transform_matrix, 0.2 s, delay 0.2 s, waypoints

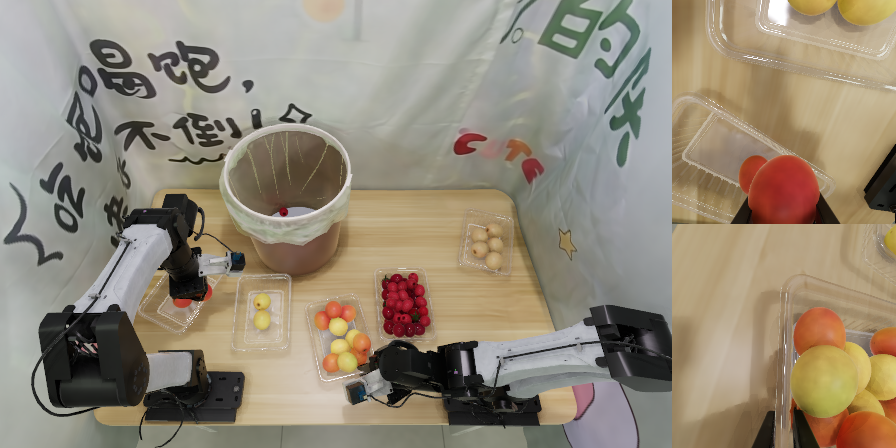R 38 -45 37, 19 62 -76, 86 26 43, 13. L 185 315 105, -5 -1 -100, -96 -26 5, 33. Camera -152 21 898, 54 0 -84, 1 -100 1
right matrix: -0.469 0.862 0.191 0.038 0.737 0.262 0.624 -0.045 0.488 0.433 -0.758 0.037; gripper: 0.013
left matrix: 0.264 -0.963 -0.047 0.185 -0.965 -0.264 -0.008 0.315 -0.005 0.048 -0.999 0.105; gripper: 0.033

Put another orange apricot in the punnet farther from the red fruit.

right matrix: -0.477 0.858 0.188 0.038 0.737 0.275 0.617 -0.047 0.478 0.434 -0.764 0.035; gripper: 0.010
left matrix: 0.205 -0.979 0.001 0.218 -0.979 -0.205 0.006 0.346 -0.005 -0.002 -1.000 0.108; gripper: 0.029
